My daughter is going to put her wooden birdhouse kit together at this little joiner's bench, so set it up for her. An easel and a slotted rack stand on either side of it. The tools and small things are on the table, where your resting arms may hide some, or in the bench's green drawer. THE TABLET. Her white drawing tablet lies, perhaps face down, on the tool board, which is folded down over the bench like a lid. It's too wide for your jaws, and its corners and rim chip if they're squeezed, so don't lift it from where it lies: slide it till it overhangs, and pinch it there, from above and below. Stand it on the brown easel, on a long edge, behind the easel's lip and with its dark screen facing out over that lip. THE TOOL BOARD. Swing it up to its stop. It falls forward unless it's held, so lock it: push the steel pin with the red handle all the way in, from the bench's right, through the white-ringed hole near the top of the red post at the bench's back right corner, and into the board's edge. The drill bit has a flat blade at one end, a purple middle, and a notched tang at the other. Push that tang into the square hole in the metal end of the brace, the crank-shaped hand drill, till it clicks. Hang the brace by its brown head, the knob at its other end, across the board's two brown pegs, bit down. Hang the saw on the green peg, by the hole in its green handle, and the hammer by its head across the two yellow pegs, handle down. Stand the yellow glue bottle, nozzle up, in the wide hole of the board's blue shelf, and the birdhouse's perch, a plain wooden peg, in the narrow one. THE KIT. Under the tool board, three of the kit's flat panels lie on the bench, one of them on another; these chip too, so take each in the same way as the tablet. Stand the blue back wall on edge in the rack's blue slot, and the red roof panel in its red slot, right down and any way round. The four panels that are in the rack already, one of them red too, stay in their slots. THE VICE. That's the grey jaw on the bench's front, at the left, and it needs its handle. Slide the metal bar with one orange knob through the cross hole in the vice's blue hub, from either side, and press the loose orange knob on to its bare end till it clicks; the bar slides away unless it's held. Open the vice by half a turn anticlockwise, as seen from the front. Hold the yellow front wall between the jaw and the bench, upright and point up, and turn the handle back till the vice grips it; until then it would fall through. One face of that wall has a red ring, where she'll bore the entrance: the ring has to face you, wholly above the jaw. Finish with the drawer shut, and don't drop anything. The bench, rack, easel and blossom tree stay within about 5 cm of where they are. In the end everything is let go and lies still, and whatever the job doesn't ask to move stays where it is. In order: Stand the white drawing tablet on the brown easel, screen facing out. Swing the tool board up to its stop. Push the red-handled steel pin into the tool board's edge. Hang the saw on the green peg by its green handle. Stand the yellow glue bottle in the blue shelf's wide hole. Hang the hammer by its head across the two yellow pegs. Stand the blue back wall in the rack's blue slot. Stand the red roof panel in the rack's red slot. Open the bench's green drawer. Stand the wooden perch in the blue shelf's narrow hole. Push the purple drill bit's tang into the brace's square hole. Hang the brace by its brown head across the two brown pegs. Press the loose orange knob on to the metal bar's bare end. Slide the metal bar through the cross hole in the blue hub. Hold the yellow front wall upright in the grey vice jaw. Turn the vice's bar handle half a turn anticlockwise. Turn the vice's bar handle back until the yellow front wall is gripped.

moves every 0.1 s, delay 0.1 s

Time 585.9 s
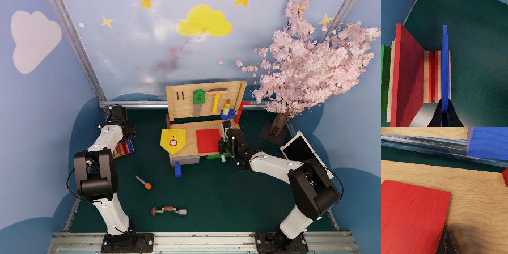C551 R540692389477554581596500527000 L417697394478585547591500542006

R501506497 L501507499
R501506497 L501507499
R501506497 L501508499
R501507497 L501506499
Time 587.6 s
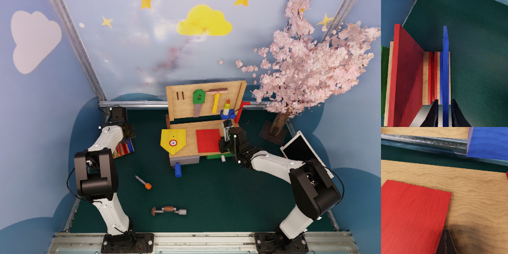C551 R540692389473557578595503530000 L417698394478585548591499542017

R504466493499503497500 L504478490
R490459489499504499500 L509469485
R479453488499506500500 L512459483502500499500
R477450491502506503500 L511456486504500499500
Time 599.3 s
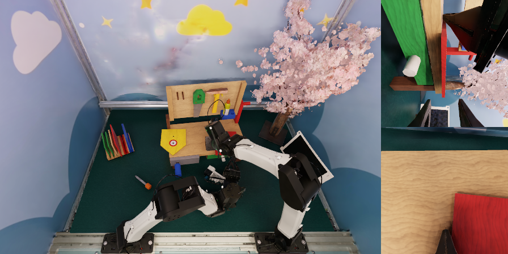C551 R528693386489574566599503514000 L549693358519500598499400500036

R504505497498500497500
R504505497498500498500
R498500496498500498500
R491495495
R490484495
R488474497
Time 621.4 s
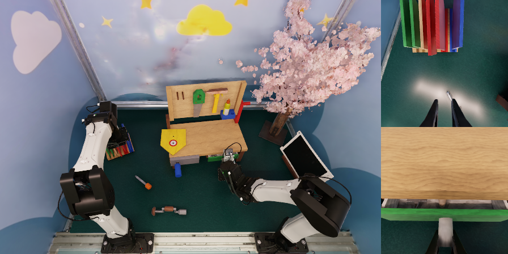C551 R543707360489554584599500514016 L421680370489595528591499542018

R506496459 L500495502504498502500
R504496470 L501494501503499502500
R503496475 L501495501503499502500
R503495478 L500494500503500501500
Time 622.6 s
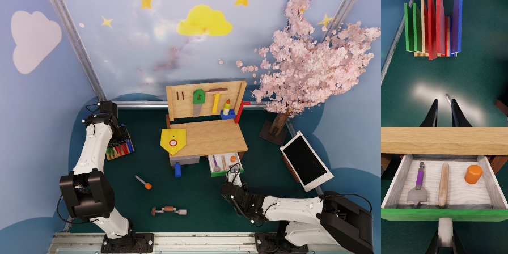C551 R545707342489554584599499513016 L421679370486594531590499543018

R501495492
R501495493
R501495494
R500495495
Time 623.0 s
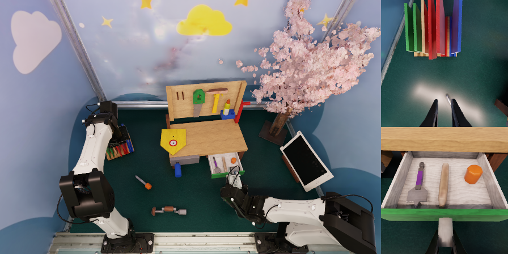C551 R546707341489554584599499513016 L421679370486594531590499543018

R500495496
R500495496
R500495496
R500495496
R500495497
R500495497
R500495497502500501514 L515499496500501500500
R500495497502500501513 L530497493500502501500
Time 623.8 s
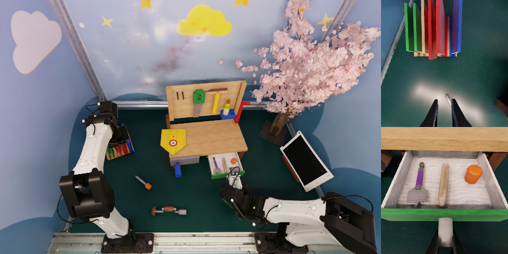C551 R545706340489554584599499514020 L421679370487594531590499543018

R501496499502501501509 L541496489500503501500
R505500502 L531494488
R505501499500502499506 L527492485501500501500
R505501495499501499506 L528492484501499502500
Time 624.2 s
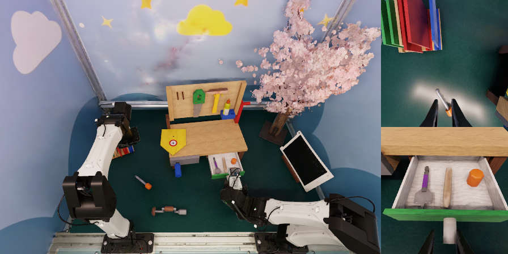C551 R544704339487552585599501514031 L434678369489594533593498537018

R505501492 L535493482500500503500
R506502493 L528494485
R508499489498502497500 L525495485500498502500
R511495486496502495500 L525495484500498502500
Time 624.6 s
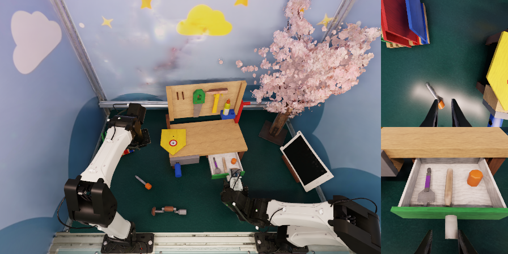C551 R544703338486551585599503514034 L446677367490594533595499532018

R511490482495502495500 L532493482501499503500
R509490488496502496500 L525494484
R512486490494503494500 L523493485501498502500
R516482491491503491500 L525493485501498502500
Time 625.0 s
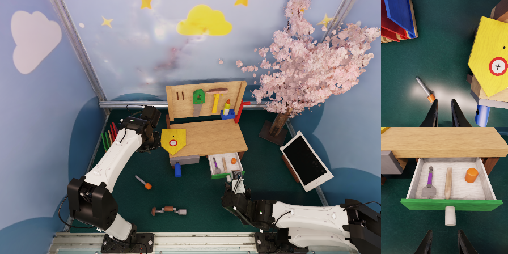C551 R546699333487554583599502514034 L457676363490594534596499529018

R516474491488502491500 L531491485501499503500
R513481492489501492500 L525491488
R514489493486501491493 L523490491502498502500
R516494496482501488493 L525493491501498503500
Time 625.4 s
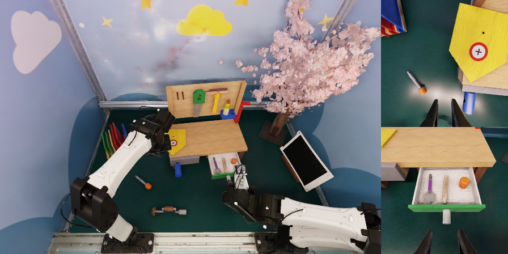C551 R547689332490558580599500513031 L468674359491593536597499525018

R515488499480501489500 L532494489501499504500
R510492497483500491500 L526496491501499503500
R508499498482498491500 L523496491501498504500
R507504501480497490500 L525495491501498504500
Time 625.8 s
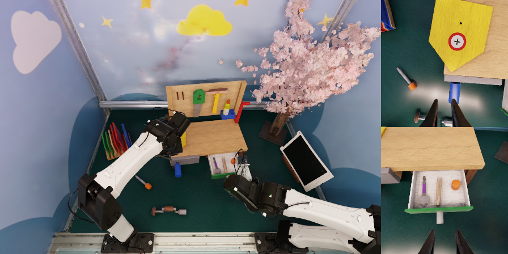C551 R549683334495568573600498509028 L479673356492593536598500522018

R505500508478498491500 L532493491501499504500
R501500504482497494500 L524495492501499504500
R497505510479496496500 L507497495500497504500
R495511518474497496500 L494499498500496504500
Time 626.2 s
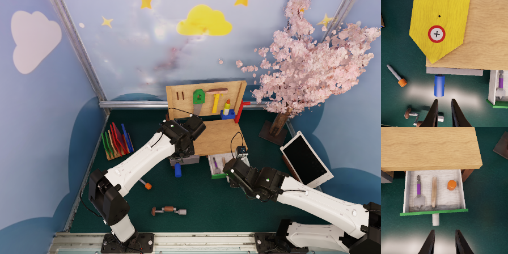C551 R550681339499578563600495508028 L491672354493592538598500519018

R495510517478498497500 L491499500500496504500
R490514517479496499500 L493499501501497503500
R489517515479495501500 L493499502501497503500
R487517522479497502500 L494499502501498503500
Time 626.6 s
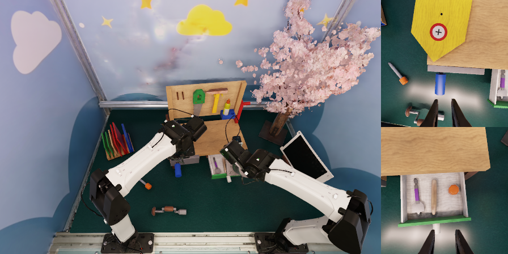C551 R548683348502587549600495506028 L489672353491592537598502521018

R491514515484497501500 L496499501
R491515507486496502500 L498499501
R492513504487496502500
R491513509488498502500
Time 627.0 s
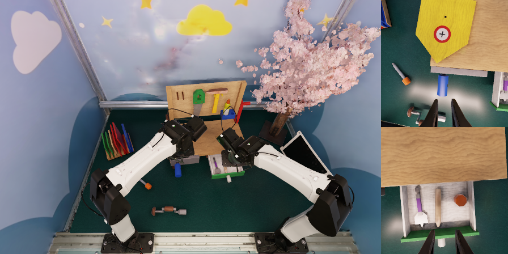C551 R545686355500592540600497506028 L488671354488592538598503522018

R493513509489498502500
R495513505489498501500
R496511503490498501500
R496509503491498501500
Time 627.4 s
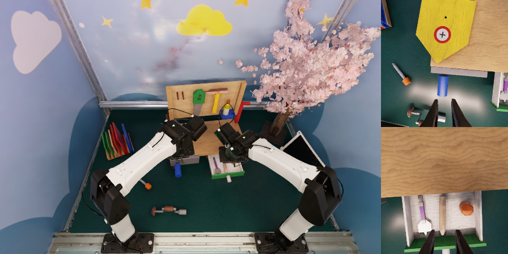C551 R543688359499594535600499506028 L488671354488592538597503522018

R497510502491498501500
R497510501491499501500
R497510502491499501500
R498509499492499501500
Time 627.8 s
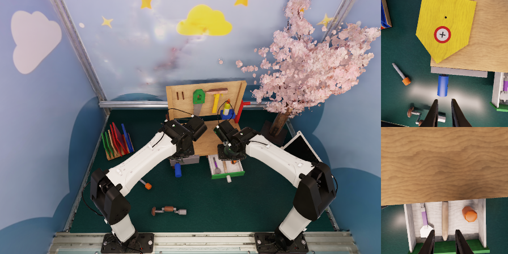C551 R542690362498595532600500506028 L488671354488592538597503522018

R499507497493498500500
R500506495493498500500
R500506495494498500500
R500506495494498500500
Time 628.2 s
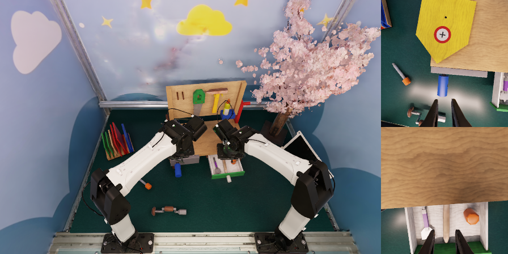C551 R542690362498595532600500506028 L488671354488592538597503522018

R500507495494498500500
R501506496494499500500
R501504497496499500500
R501501498
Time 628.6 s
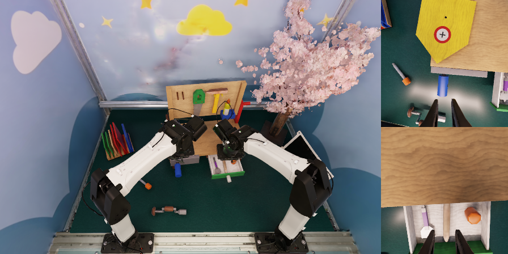C551 R542691361498596527600500507028 L488671354488592538597503522018

hold
hold
hold
hold
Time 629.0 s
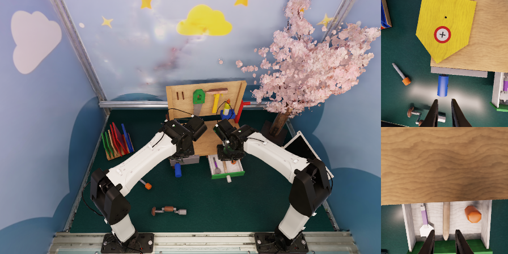C551 R542692361497597526600501507028 L488671354488592538597503522018

R500509502
R501520503502501500500
R501525503503501500505
R502527501502501499505
R501517503
R500510505503501500500
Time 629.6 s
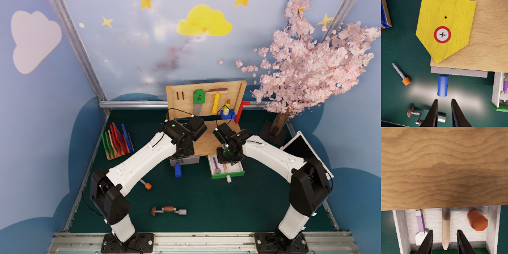C551 R542697361497596526600501507032 L488671354488592538597503522018

R501508503
R503508501
R504508500
R504509499
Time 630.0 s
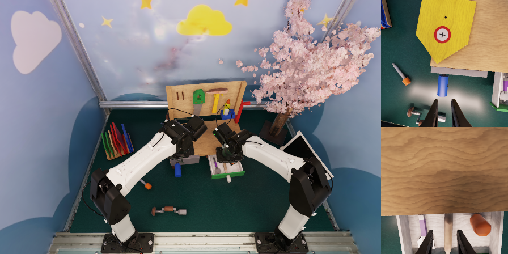C551 R541698362496596528600502508032 L488671354488592538597503522018

R504510500
R503510502
R501512505
R500514506
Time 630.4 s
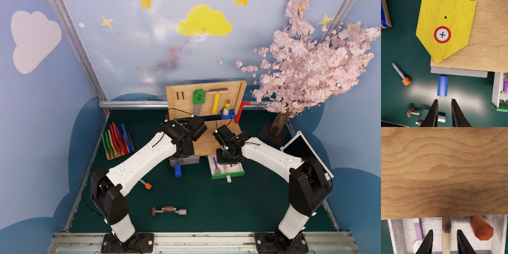C551 R542701362497596528600501507032 L488671354488592538597503522018

R501514506
R501512505
R500507504
R500503503
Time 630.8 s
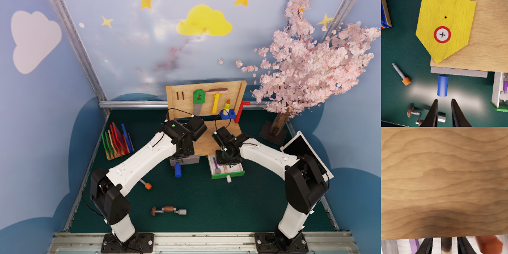C551 R542705363497596527600501507032 L488671354488592538598503522018

R500502502
R501501501
R502502500
R502502500
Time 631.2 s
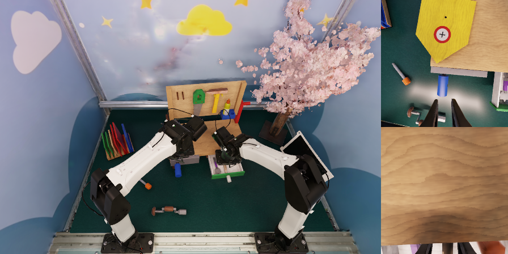C551 R542705363497596528600501507032 L488671354488592538598503522018

R502502500500500499468
R501501501500500500468
R501501501500500500488
R500501500500500500489
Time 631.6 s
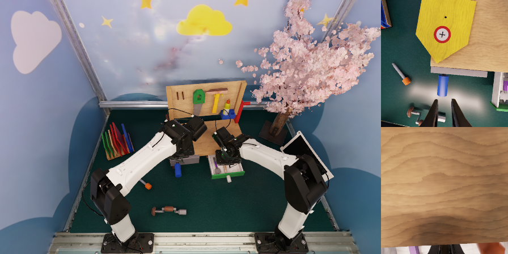C551 R542705363497596528600501507012 L488671354488592538598503522018

R500499500500500500489
R500497500500500500489
R501487500
R501477500
R501463500
R499452501
R499460499
R501473496
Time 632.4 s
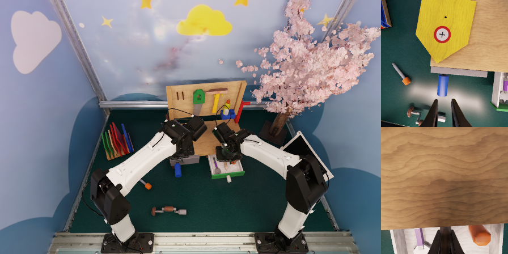C551 R541697365498596528600501506012 L488671354488592538598503522018

R503484494
R501484496
R500484498
R499483499503500502490
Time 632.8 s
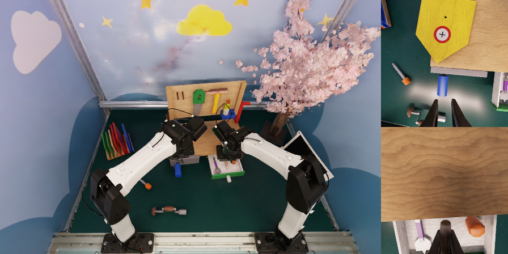C551 R542697363500597526600499506012 L488671354488592538598503522018

R498484500503500502490
R498485501503500502490
R498491501
R499498500
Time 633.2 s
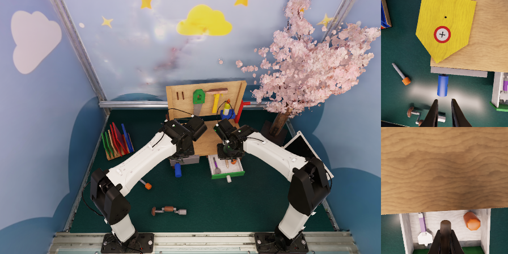C551 R542692364497596529600501506012 L488671354488592538598503522018

R499503499
R499503499
R499503500
R500503500
R500503500
R500502500
R500503500
R500503500
R500502500
R500502500
R500502500
R500502500
R500502500
R500502500
R500502500
R503494505507499501490
R506485511515498502490
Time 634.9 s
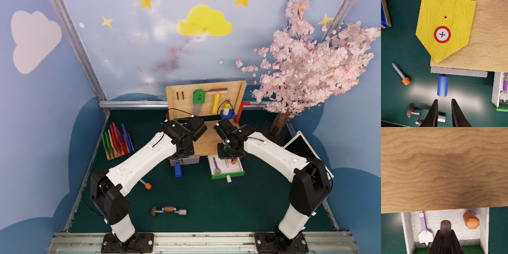C551 R542692364498596529600501506013 L488671354488592538598503522018

R508476515522498504490
R508464519527497505490
R507457524530496506490
R507458526531496506490
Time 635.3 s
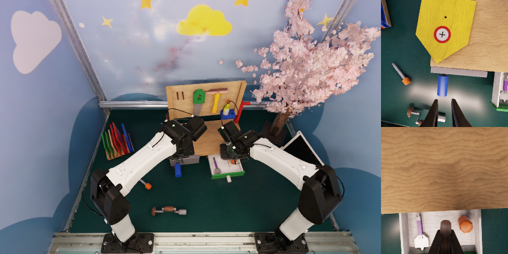C551 R545687366494588547600502508013 L488671354488592538598503522018

R507461526530496505490
R507461525530496505490
R506458526531496505490
R506456526532496505490
